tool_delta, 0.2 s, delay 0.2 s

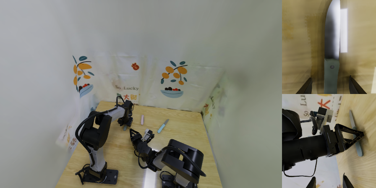R -48 728 313, -50 18 85, 10 98 -15, 36. L -99 823 419, 4 99 13, 96 0 -28, 52. Camera 838, 2 74 67, 100 -2 0

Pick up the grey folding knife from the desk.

R500500500500500500500 L504501498499499500461
